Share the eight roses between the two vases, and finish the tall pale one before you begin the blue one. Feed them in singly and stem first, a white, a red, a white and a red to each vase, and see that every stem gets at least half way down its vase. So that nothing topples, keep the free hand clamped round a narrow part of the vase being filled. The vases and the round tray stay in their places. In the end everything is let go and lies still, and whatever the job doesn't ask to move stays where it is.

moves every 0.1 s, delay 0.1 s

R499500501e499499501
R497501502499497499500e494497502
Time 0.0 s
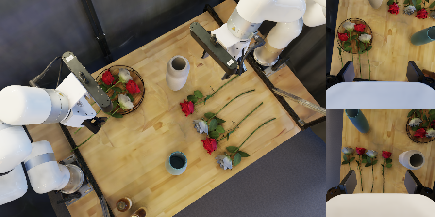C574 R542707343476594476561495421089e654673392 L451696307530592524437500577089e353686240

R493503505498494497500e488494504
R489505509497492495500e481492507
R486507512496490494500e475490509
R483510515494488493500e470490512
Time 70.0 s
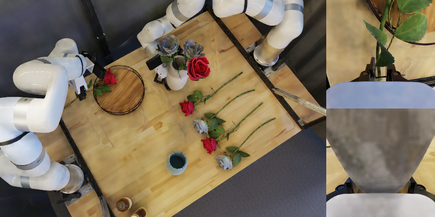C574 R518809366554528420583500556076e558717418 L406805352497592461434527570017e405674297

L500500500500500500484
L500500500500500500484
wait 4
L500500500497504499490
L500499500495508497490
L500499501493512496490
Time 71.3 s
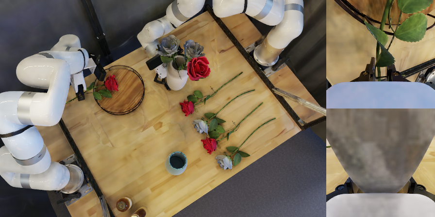C574 R518809366554528420583500556076e558717418 L405802351493586450454542578017e405677302

L501488502498504499490
L500488502
L500486501
L500485502
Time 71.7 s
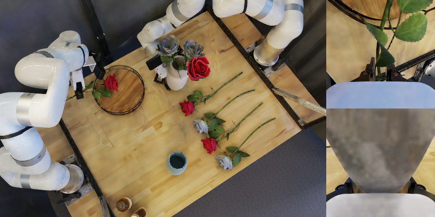C574 R518809366554528420583500556076e558717418 L405797351493585448457544579017e405676300

L500485502
L501486502
L501492502
L500497501
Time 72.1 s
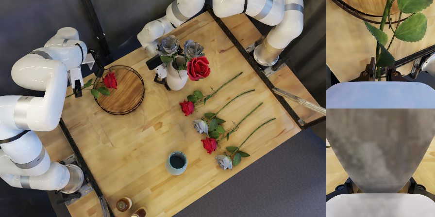C574 R518809366554528420583500556076e558717418 L405793351493585449457544579017e405675298

hold
hold
L507498505503500499490e501499498
L526491519510498498490e502495491
L552478535518495495490e504491482
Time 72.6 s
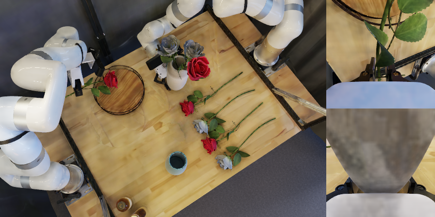C574 R518809366554528420583500556076e558717418 L409792355495589454456539581017e405674295

L577462546525493491490e505487473
L595444550530490488490e505486464
L608425545532489484490e505485458
L614408532532488480490e503487454
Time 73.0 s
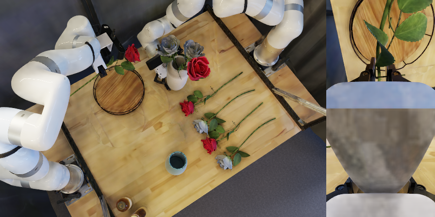C574 R518809366554528420583500556076e558717418 L447771375515599494446513583017e407669283

L610396517529487477490e501489452
L599393500525489476490e499493454
L585399486521491477490e499496457
L573413474516493479490e500498461
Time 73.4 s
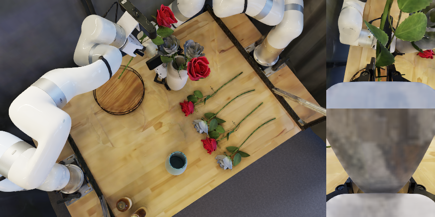C574 R518809366554528420583500556076e558717418 L487728379544582535432505573017e407666267

L556434471511497484490e500500470
L530461481506498490490e499500483
L511485492503499496490e499500493
L501498498
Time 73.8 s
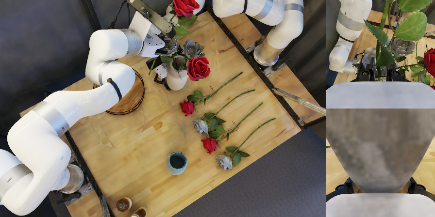C574 R518809366554528420583500556076e558717418 L503710371556570545431508572017e407666257

hold
hold
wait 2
L502498501e500500501
L507496502503500497490e500500502
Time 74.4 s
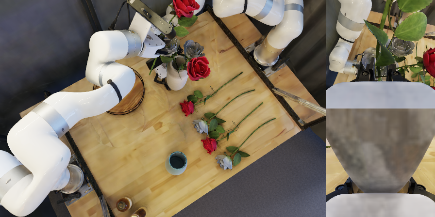C574 R518809366554528420583500556076e558717418 L503710371555570546430508571017e407666257

L513493503506499494490e500500502
L516493502508498493490e501500502
L518491501510497492490e502500503
L519490498510497491490e502500504
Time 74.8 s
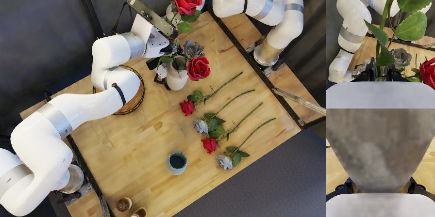C574 R518809366554528420583500556076e558717418 L509704373560556556429507570017e408666258

L517489496510497490490e502500504
L513489495510496490490e502500504
L511490492509496492490e502500504
L508492492508497493490e502500503
